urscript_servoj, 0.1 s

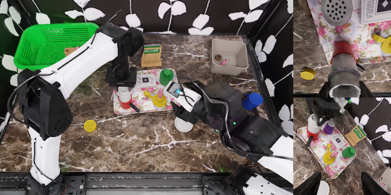R joints 39 55 42 -21 7 -29, 261 -114 219, 71 44 -55, 69 -56 45, 65. L joints -37 124 115 -85 0 -32, 336 78 126, -8 1 -100, -2 -100 -1, 42. Camera -3 -2 719, 45 -1 -89, 0 -100 1
servoj([0.6892, 0.9589, 0.7364, -0.3650, 0.1174, -0.5031]) # right
rq_move(76) # right
servoj([-0.6371, 2.1567, 2.0069, -1.4773, 0.0064, -0.5620]) # left
rq_move(139) # left

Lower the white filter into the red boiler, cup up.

rq_move(74) # right
servoj([-0.6451, 2.1172, 1.8894, -1.3726, -0.0014, -0.5766]) # left
rq_move(173) # left
